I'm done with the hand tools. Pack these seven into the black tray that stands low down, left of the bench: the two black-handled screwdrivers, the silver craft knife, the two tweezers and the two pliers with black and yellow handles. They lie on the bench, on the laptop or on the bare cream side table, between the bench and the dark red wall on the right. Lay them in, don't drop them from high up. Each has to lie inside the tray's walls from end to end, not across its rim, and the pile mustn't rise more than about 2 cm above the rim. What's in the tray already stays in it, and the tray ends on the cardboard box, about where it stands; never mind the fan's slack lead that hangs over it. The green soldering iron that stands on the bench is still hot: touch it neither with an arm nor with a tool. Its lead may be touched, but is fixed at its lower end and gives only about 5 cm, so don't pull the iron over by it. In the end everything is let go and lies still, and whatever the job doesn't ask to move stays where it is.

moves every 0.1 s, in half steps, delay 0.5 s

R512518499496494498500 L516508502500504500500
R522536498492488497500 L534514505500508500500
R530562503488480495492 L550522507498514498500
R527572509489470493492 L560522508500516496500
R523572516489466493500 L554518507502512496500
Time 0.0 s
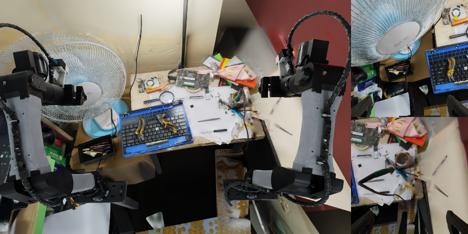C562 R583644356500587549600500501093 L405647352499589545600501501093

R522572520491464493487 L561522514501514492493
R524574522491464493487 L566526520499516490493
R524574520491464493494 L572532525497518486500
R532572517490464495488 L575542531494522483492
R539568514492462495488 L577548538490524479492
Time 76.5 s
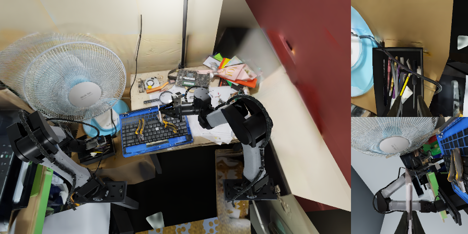C562 R479686361400506498507593465007 L395741337529593523531513406021

hold
hold
hold
hold
L500486502504500500500
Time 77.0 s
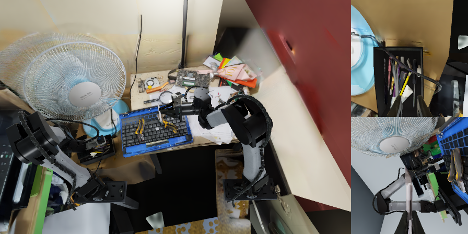C562 R479686361400506498507593465007 L394740337528593524532514406021

L499472506506498499500
L496448524516498500500
L494434538526500497500
L496442560537500496500
L499454576545502492500
L506468585547504492500
L509474589549504493500
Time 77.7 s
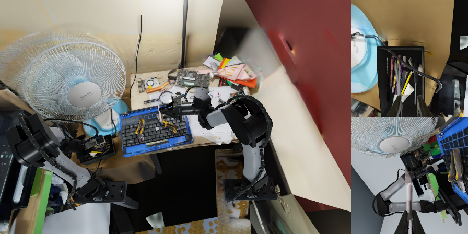C562 R479686361400506498507593465007 L394737337528592527532517407021

L526474583549506489500
L541472574548508487500
L562456566548512483500
L574440563550516481500
L587420555552518479506
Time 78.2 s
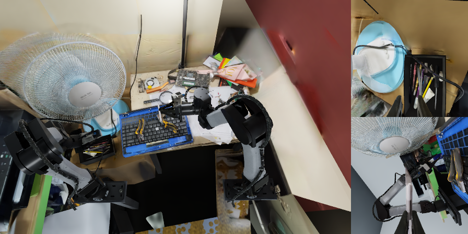C562 R479686361400506498507593465007 L394728347530583546533537413021

L596400549554520479506
L601388538554524479505
L606386530550526479500
L607388520546528478500
L607392512542530478500
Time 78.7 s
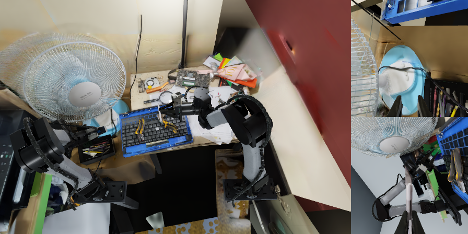C562 R479686361400506498507593465007 L404723356542566563532554422022

L600398506540532480500
L596402501540534480500
L589412495538536482500
L585418490538538484500
L578428485539540488506
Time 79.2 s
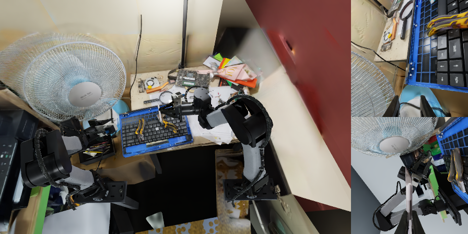C562 R479686361400506498507593465007 L428705359562539568527571435028

L574438483537542488506
L570452479535542489500
L569458476535542491500
L570460479537542494500
L570462483537540494500
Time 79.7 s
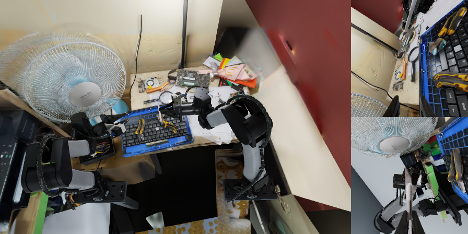C562 R479686361400506498507593465007 L445691357581518556520581445030

L553466493533530495500
L546470500528520497500
L542474504522514496500
L542482506518512498500
L535488507514508497500
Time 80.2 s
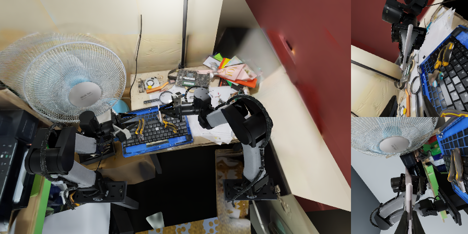C562 R479686361400506498507593465007 L459687351594506533511587452033

L527488511512504497500
L525490512510500497500
L523490516508498499500
L524490518508496499500
L524490522506496499500
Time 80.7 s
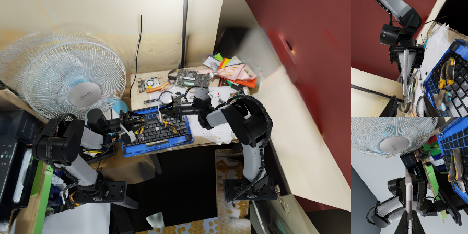C562 R479686361400506498507593465007 L467685349598502520506592460033

L522492522506494499500
L516494522504492498500
L510498521504492498500
L508498521504492498500
L506498519504492498500
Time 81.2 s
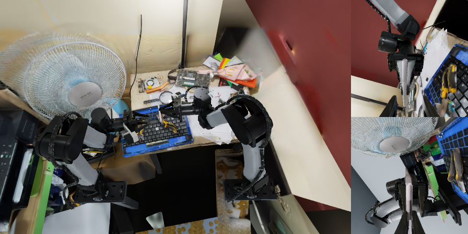C562 R479686361400506498507593465007 L470684348599502516505592462033

L506494519504494498500
L506494519504494498500
L507494515504494498500
L505496511
L502498504
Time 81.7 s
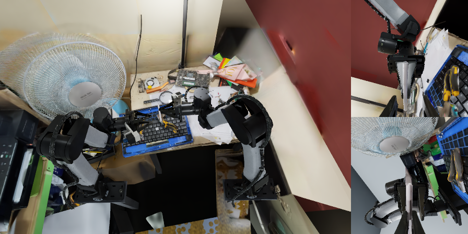C562 R479686361400506498507593465007 L472684349599502516505593463033

hold
hold
hold
hold
hold
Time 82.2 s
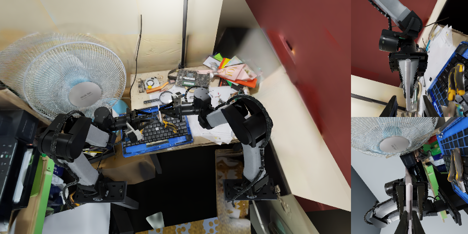C562 R479686361400506498507593465007 L473684351598501519506593465033

L516500502
L528500505
L535500507
L531500511
L523502512
L519502510
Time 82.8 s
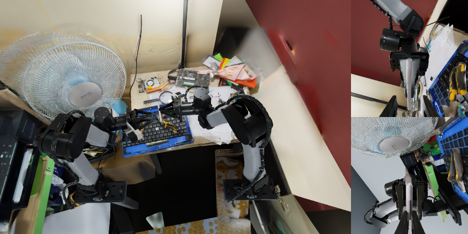C562 R479686361400506498507593465007 L473683351598500519507593465033

L513504507
L513506507
L515506508
L517504508
L514502505498500500495
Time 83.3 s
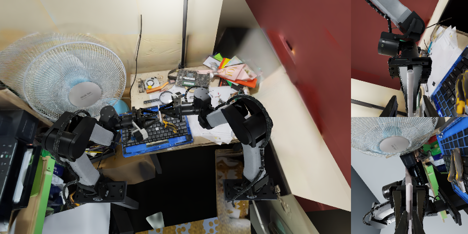C562 R479686361400506498507593465007 L479683352598500518506594466033

L506502505498500500495
L502504504498498502490
L502500502500500500490
L502500502500500500490
L502498500500500500490
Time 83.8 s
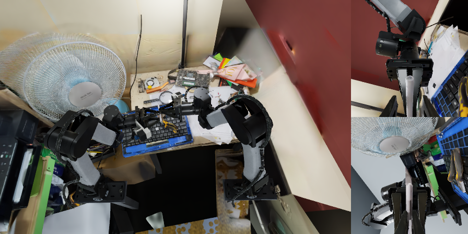C562 R479686361400506498507593465007 L482683353598500518506594466032

L502500500500500500491
L500500500500500500493
L500500500500500500495
L500500500500500500495
L500500500500500500495
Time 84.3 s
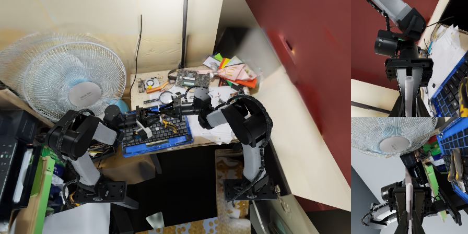C562 R479686361400506498507593465007 L482683353598500519506593465014

L500500500500500500495
L500500500500500500505
hold
hold
hold
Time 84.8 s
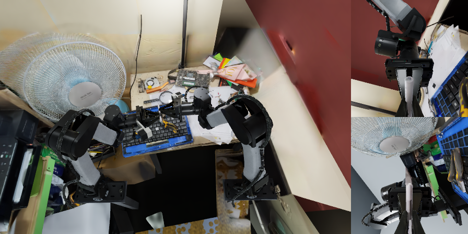C562 R479686361400506498506593464007 L483683353598500519506593465007

hold
R500500500500500500516
R500500500500500500516
R500500500500500500510
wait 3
R514500499502500500500 L484502498500498502500
R528498497504500500500 L468502497498496502500
R535494489512498497500 L440506498496486504500
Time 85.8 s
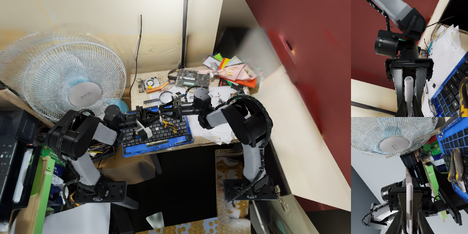C562 R479686361400506499506593465021 L483684353598501519506593465007

R542492480517496496500 L416506500495478506500
R530496479515494495500 L434500496500482504500
R525504472515492491500 L436504498497480506500
R521514468517492490500 L432514501491474509500
R519518472509494489500 L442514500493476509500
R519514472513494489500 L435518508491470511500
R519512472517494488500 L431530509487466513500
R521512468521492486500 L412540514481456514500
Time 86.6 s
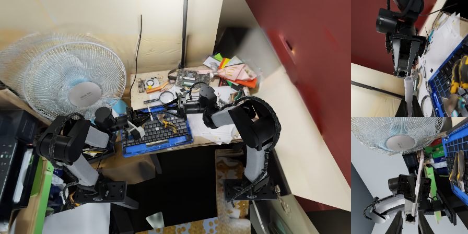C562 R484682360400506500506597477021 L471685355595504531509592462008

R519510466525492486500 L408544515478454516500
R519512468525494486500 L410550513476456516500
R521518468523494486500 L410556511474456518500
R517524473513496487500 L436550502479470514500
R516524477513496487500 L438552498477472514500
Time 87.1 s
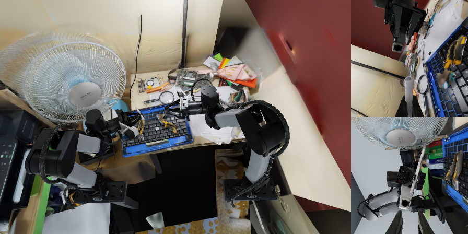C562 R486679357401510499510599493021 L458687357586512550512590458008

R518522478513498487500 L434554496477472514500
R516522477511498487500 L436546498481474512500
R518518478513498487500 L434548496481476512500
R520518480513498487500 L430550495479478514500
R520520480511500487500 L430550495479480514500
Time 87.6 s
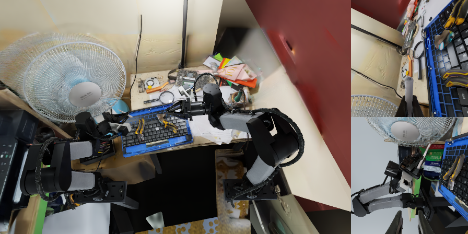C562 R488676353401514498514598513021 L443695361569527567516585449008

R524518482513500487500 L430554495477484514500
R526518482513500487500 L430558493473486513500
R528520485511500487500 L431560489473486513500
R530520483511500489500 L433560485473488513500
R532520483513498487500 L434564480471490513500
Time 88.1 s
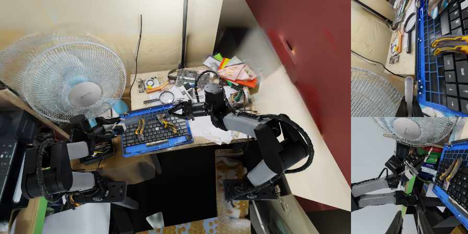C562 R490674350402518499517594528021 L429704361554542573521577440008

R532520483511498487500 L436562478471490511500
R534516483513498487500 L436560474469492513500
R534514483515498489500 L437560468467492513500
R532514483513500489500 L445554469469494511500
R538514482515500489500 L446554459463492512500
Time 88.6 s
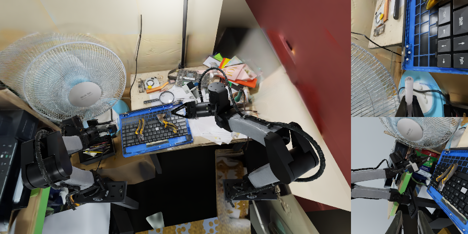C562 R494671349402521502520589542021 L416715360542559569523567429008

R544514480517498488500 L445554450458492516500
R552512481519498488500 L447546441454488520500
R554510479521498488500 L454538433452486521500
R552506477521496488500 L471526425452484523500
R553506473521496490500 L479514422453482526500
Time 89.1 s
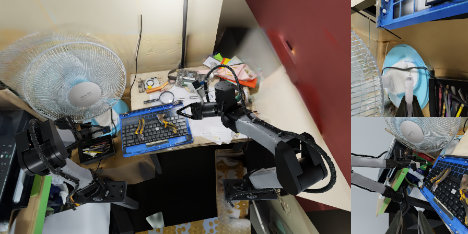C562 R500668348403524506523580556021 L403726357532574559524554419008

R551504471521494490500 L489516427457478528500
R551500471521494492500 L499528432461478530500
R549498469521492494500 L504550442466480523500
R547496468521492494500 L500562456474482518500
R544490464520492496500 L492564477483486512500
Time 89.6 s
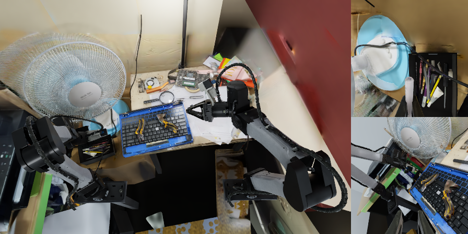C562 R510664348405527515529563572021 L394732348514591539526534410008

R538486461520492498500 L493560491491488509500
R534480461522494500500 L494554499497492506500
R532478461522494500500 L493552505500494504500
R530480461522494500500 L495552508
R528482459520494502500 L497550510
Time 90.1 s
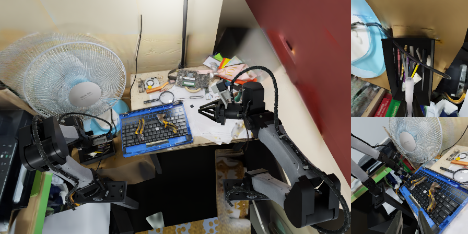C562 R520660346406527522533546582021 L395739340498598522529521407008

R526482458520492502500 L496546518
R524480458520492502500 L494546524
R522484462516492500500 L494544522
R520482464514492499500 L496542518
R515486469510490501500 L499536512
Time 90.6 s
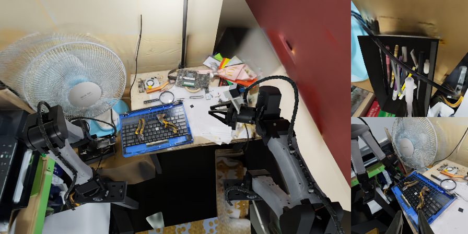C562 R529653341408523531536522591021 L394752340494599516532517407008

R511492471506490503500 L499530510
R507498473500490504500 L502522504
R503498474497492506500 L502518502
R500498478493492505500 L504512496
R496500482491492507500 L505508494
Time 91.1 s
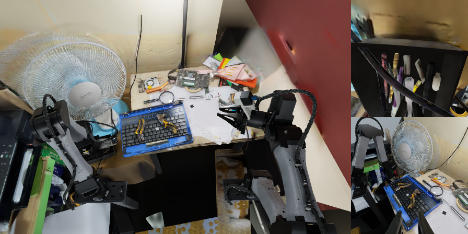C562 R534648337409520535537504593021 L392760343494598518533519407008

R495500485489494507500 L507504491498502500514
R495502487487494509500 L507504489496502498511
R495504487485494509500 L507504489496500498507
R495504489485494509500 L507506487
R497502490487496507500 L507506487
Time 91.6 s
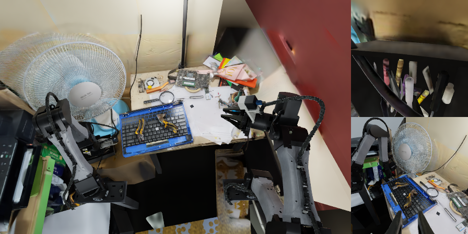C562 R537647335409519536535494593021 L391764345493598520532521408008

R499502494491498505500 L507504487
R500502498494498503500 L507494487
L507486487
L507470487
L503452494
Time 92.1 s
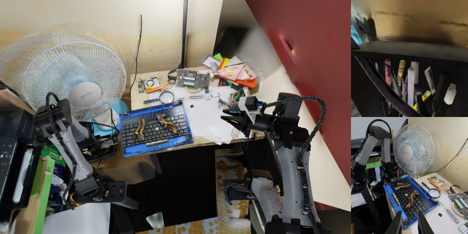C562 R536646334408518534534496594021 L391764346492598520532521408019

L500438500
L500438500
L503442492
L505446486
L506446484
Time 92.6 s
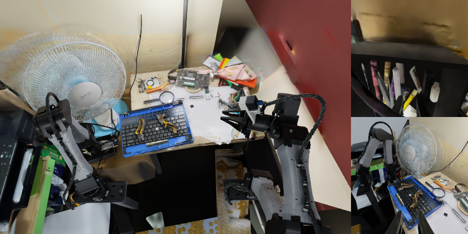C562 R536647333407518532532502595021 L393762342494598516533517407019

L504448484
L503462488
L503466488
L503470488
L503466490
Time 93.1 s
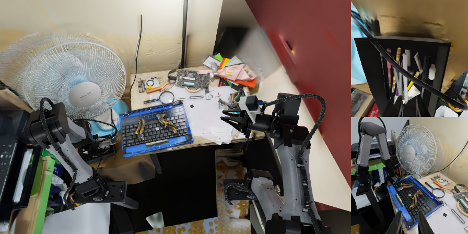C562 R536647333407517532532501595021 L393752341493598519532520408019

L501470494502500500500
L501474494
L501476492
L499474494
L498472496
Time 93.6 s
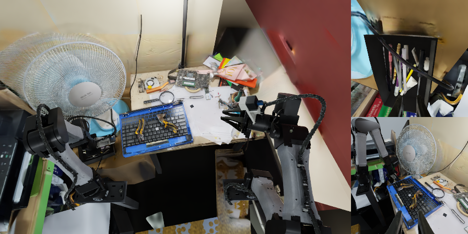C562 R536647333407517532532501595021 L394745340493598518532519407019

L498476498
L498482498
L496488498
L496488502
L496488504
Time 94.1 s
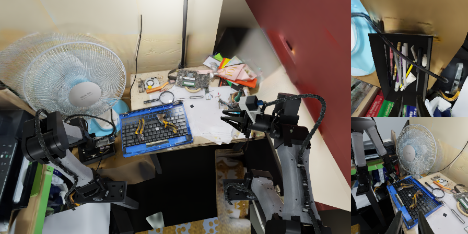C562 R536647333407517532532501595021 L394742339493598518532519407019

L496488504
L496490504
L498494502
hold
hold
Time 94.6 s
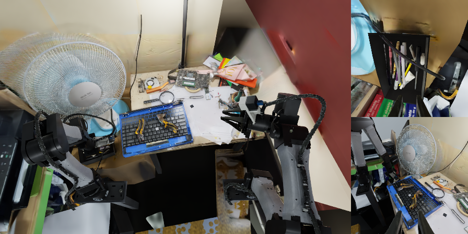C562 R536647333407517532532501595021 L395741338493598517533518407019

hold
hold
hold
hold
L500488498502498502500
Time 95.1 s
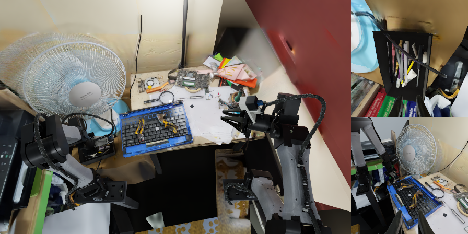C562 R536647333407517532532501595021 L394740338493598518533520408019

L498476496
L499460494
L497452490500496504500
L499442494500492504500
L500434502497490506500
L518438524494492501500
L538448540490498499500
L535472530490498497500
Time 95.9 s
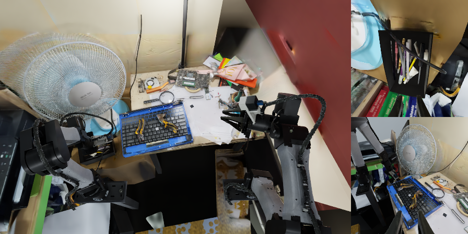C562 R536647333407517532532501595021 L394734338492597521532523408019

L542478520486500495500
L551480517483502490500
L552478523485504490500
L561472532487508489500
L568472527485508487500
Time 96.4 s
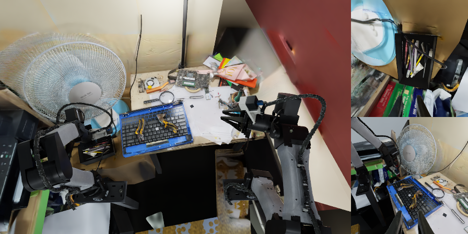C562 R536647333407517532532501595021 L399722344492597523532524408019

L574472527485510485500
L578470530486512483504
L580470526486512483500
L584470528484512480500
L567480518485508485500
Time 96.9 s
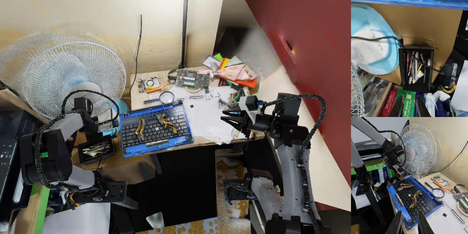C562 R536647333407517532532501595021 L408717349498599516528516405019

L567482516485508485500
L571480517485508485500
L584474526488512483500
L570480523491508487500
L570482521489508487500
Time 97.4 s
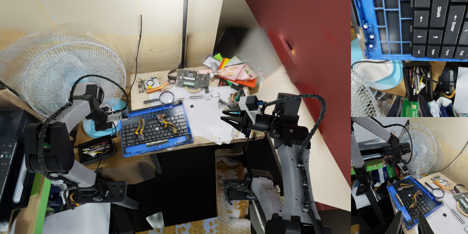C562 R536647333407517532532501595021 L422710357509599512519510402022

L574484519487508485500
L586480528490510483500
L572484521491508485500
L572486521491508487500
L578486524489506487500
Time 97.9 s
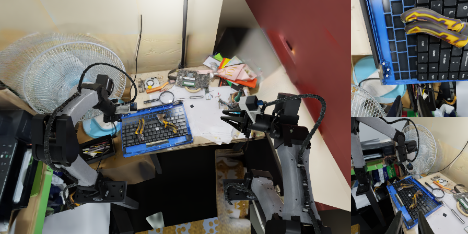C562 R536647333407517532532501595021 L434705361517598507512505401022

L589484531491508485500
L574490521491506487500
L574492519493504487505
L578494522493504487506
L591494531495506485500
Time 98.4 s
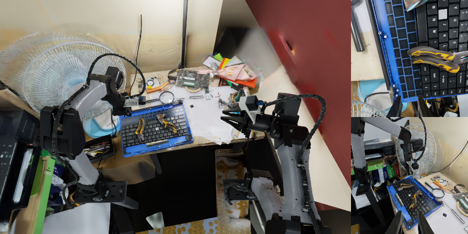C562 R536647333407517532532501595021 L446700367526597503506502400022

L578498524495504487500
L576500523495502487500
L580500526495500487500
L595498535497502486500
L580502526497502488500
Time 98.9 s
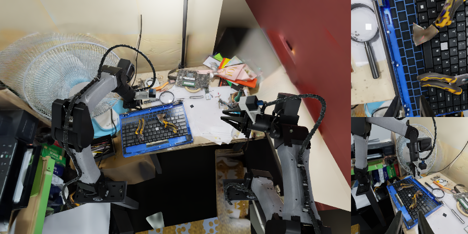C562 R536647333407517532532501595021 L460696373533594501501501400027

L580506524499500488500
L582510528499498488500
L597508539503498486500
L581510532503498490500
L581514530503498488500
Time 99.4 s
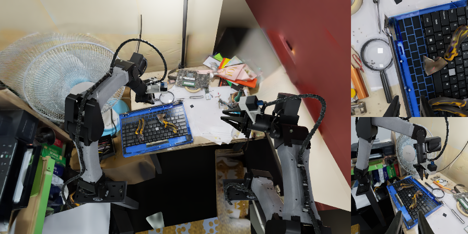C562 R536647333407517532532501595021 L474695379540592502498503400027

L583514534505496488500
L594516543507496487500
L602522544507496487500
L604526542509494487500
L597526539509494487500
